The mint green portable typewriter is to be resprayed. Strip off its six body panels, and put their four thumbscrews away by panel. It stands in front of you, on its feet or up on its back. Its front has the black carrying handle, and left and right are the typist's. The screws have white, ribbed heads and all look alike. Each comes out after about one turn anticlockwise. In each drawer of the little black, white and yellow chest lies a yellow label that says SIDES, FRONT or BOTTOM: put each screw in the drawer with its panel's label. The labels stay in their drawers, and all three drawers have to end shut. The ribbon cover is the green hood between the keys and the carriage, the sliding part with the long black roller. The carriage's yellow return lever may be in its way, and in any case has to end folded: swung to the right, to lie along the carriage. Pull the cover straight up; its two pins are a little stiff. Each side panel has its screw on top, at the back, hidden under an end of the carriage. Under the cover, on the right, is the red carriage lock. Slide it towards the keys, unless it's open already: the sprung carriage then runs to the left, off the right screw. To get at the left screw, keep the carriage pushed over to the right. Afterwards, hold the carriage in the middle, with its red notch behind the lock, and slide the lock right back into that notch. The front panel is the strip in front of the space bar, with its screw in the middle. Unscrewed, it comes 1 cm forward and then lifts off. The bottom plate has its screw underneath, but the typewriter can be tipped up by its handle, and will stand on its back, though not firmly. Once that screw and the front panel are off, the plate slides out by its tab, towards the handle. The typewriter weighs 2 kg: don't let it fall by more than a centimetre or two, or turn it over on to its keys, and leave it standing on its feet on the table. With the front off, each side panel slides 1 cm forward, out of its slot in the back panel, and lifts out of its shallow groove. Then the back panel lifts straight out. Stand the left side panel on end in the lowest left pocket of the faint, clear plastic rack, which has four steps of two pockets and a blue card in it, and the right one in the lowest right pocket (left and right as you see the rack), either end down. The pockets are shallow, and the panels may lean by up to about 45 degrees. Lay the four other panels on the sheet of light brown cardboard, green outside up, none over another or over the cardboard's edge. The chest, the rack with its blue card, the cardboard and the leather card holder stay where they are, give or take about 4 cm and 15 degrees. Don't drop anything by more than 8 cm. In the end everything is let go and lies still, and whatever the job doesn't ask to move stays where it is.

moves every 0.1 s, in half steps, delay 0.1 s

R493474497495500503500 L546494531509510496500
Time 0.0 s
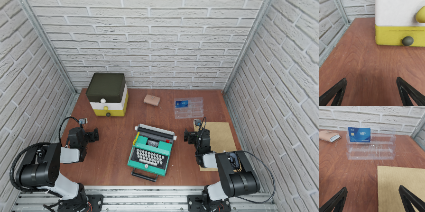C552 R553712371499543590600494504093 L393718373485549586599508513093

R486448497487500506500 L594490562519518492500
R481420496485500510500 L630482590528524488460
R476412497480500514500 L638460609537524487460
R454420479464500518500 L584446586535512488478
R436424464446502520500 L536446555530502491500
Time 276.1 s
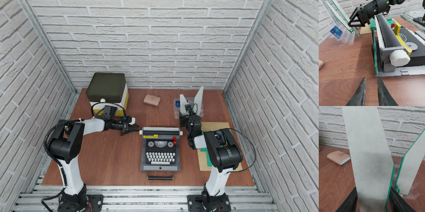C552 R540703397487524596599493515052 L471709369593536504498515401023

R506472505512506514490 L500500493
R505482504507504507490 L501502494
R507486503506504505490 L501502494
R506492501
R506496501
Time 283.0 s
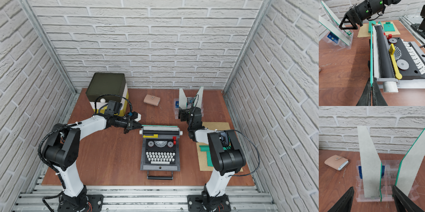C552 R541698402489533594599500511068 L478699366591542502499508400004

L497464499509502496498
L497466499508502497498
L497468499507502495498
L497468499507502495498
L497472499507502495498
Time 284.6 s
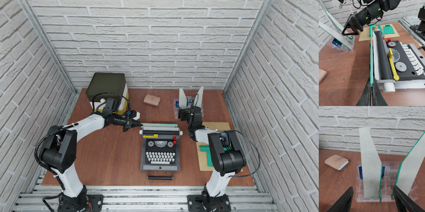C552 R541695402488534593599496514072 L478693366591540503497514401004

R494382470467444438500 L502444496559496508498
R488440445453440433500 L504452499560496509498
R482496425441436429500 L509464499558496511498
R471540391438428428500 L509474496558494513498
R464546367442420431500 L508476494559492515498
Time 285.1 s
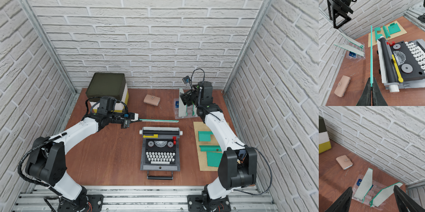C552 R537660400474543586582463543074 L477679364591538516497547412004

R453560340447412434500 L510474493561492514498
R446558323452408441500 L511472495562490516498
R438552312458404446500 L511482495557490516498
R438544309460402450500 L512490492553488517498
R442540311463402450500 L510498490550488516498
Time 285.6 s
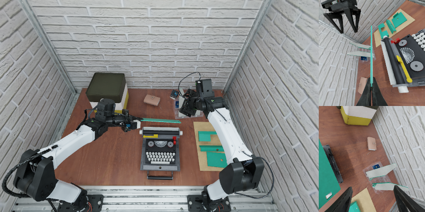C552 R528662376461572558532452582074 L480672360589536529492573433004

R445538312463404450500 L510500490547488516498
R470538358468432464500 L512498489547486516498
R496534406472460478500 L512496489549486515498
R518530449478484486500 L511496488549484515498
R517524469482494491500 L511496488549484515498
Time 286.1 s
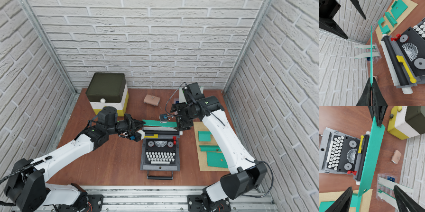C552 R517664353458585530480459589074 L483671353585535539485588454004

R513520476484498494500 L511496488549482515498
R512518479485500496500 L510498486549482515498
R509516482486502497500 L510498486549482515498
R504514488489502498500 L508496487549480515498
R500510493493500500500 L508492487549480515498
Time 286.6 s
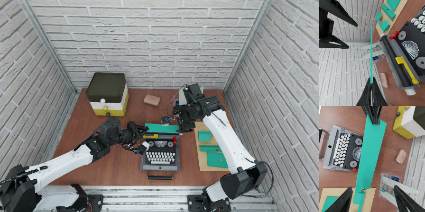C552 R519665350460588526478463590074 L487672346582532548476595478004

R498508497 L508490487551480514498
R497506499 L505488487550480512498
R497506502 L505488487550480512498
R497506502 L499488498538480505498
R498504501 L492484510527482501498
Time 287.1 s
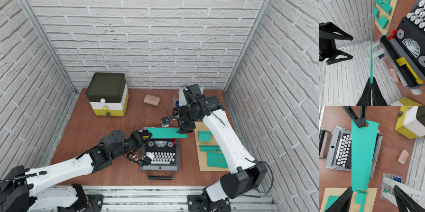C552 R519666349460589524477465591074 L492673338578527556466594502004

L486484519517482496498
L489486515511484495498
L491490511508488494498
L492492510505488494498
L493492507505492494498
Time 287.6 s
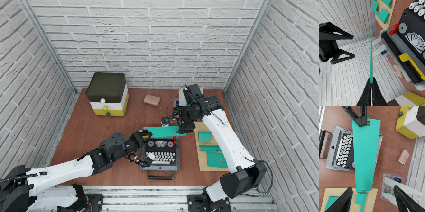C552 R519666349460589523477466591074 L491672339575524562464593508004

L496492505504494495498
L499494503
L500496500
hold
hold
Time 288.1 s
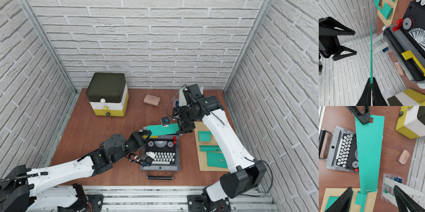C552 R519667349460589523477466591074 L490670340573520565466593509004

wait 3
R497514502496500498500 L470502499
R495526503492500496500 L441504499
R493532505489500495500 L433504498
R493540507487500495500 L425506501
R491542508487500495500 L428514498497504507498
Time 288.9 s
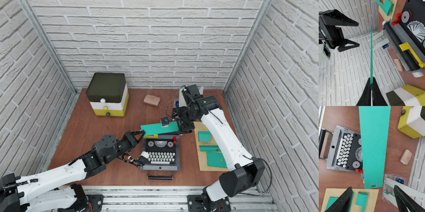C552 R519669350461590521477469592074 L482668340573517566469595510004

R491538504489500495500 L434526497495506511498
R490532502491500497500 L443526495495506511498
R490524500492500496500 L455526492494510512498
R490518502493500497500 L461528493492510510498
R490518500493500497500 L468528493492508510498
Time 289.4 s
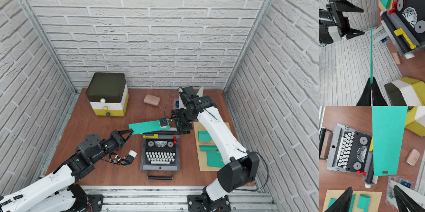C552 R518675351463591516477474594074 L468667341572516568469595510004

R493516500493500497500 L477528492492508510498
R492514498495500496500 L482528491492508510498
R493512497495500496500 L487526495494506509498
R492516498493500497500 L492526496494506509498
R492520498492500496500 L498524497496506508498
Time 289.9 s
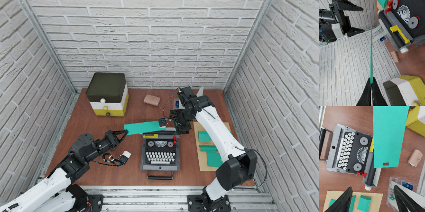C552 R517676351463592514477476594074 L463668340573517566469594510004

R492522498491500494500 L499522498495504506498
R492522498491498494500 L499520498495502506498
R493520497492500496500 L498518501495502506498
R496514498495500496500 L498514501496502505498
R496510498 L498512501
